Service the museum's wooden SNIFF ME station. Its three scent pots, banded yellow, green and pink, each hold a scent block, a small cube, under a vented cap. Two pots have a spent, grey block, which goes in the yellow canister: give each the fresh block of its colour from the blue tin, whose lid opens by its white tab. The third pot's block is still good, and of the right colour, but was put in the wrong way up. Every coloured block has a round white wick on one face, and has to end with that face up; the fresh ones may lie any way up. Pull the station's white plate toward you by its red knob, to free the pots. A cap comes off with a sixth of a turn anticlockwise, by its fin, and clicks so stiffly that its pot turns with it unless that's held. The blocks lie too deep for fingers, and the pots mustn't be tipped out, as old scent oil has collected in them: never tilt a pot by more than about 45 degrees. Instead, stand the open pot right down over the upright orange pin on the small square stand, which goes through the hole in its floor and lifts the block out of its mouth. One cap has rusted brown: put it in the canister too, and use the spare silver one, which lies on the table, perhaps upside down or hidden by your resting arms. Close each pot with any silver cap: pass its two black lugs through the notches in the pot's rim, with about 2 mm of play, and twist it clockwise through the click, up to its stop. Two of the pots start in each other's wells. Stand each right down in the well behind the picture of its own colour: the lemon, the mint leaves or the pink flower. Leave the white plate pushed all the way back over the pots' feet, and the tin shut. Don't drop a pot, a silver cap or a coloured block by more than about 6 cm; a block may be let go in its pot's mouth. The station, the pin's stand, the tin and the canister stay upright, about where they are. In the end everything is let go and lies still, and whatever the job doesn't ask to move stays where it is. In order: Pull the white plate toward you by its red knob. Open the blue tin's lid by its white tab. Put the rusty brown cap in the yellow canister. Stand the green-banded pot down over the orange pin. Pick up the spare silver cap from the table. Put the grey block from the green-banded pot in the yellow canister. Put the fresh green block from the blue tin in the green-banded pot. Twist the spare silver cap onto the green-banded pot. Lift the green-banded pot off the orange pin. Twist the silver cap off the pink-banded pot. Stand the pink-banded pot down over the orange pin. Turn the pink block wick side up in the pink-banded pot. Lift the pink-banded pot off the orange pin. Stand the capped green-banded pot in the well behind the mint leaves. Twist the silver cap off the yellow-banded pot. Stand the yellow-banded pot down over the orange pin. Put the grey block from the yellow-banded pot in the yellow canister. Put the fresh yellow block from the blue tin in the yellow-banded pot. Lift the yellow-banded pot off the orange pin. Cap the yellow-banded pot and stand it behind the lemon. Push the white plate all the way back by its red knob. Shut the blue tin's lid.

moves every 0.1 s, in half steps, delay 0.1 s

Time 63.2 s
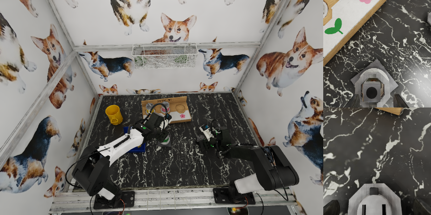C551 R560718361457567560582500557084 L501693357542579544574499432042

R499494503 L502506512
R499492504 L501506510
R499492504 L501506510
R501492504 L501506510
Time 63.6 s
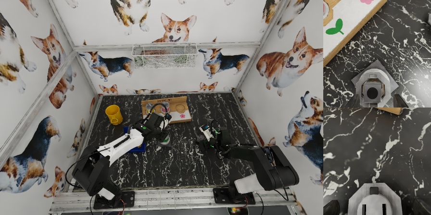C551 R560718361458567561582500557084 L501693357541579545574499433042

R501492502 L501506510
R499492503 L502506512
R501494502 L501508510
R499492503 L500508506
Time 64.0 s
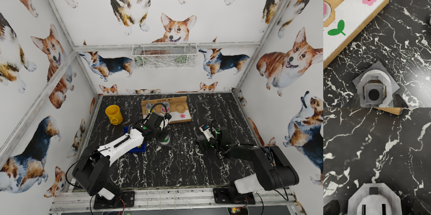C551 R560718361458567561582500557084 L501693358541579546575500434042

R499492503 L499504504
R499492503 L501504502
R499492503 L501504502
R499492503 L502508506
R496494501 L501512510502500499500
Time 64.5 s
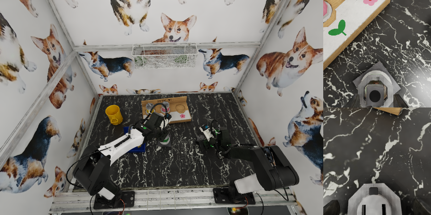C551 R560718361458567561582500557084 L501693358541579546575500434042

R498496501 L502520512
L502524508
R500498500500502500460 L499528504
R500498500500502500460 L499530503500500500500
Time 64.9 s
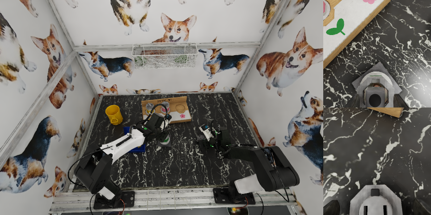C551 R560717361458567562582499557067 L501696359541579546575500434042

R500498500500500500476 L499520504
R500500500500500500490 L500510506
R500500500500500500490 L500502506502500499470
R500500500500500500490 L499502504502500499470
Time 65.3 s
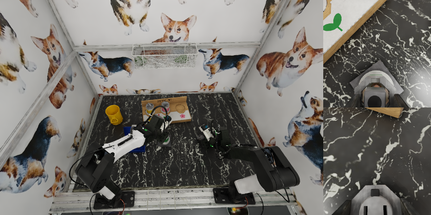C551 R560717361458567562583499556053 L501698359540579546575500434028

L499502504500500500484
L499504504500500500490
L499504504500500500490
L499502504500500500490
R503488489492500501490 L499504504
R503478478484502501490 L499504504
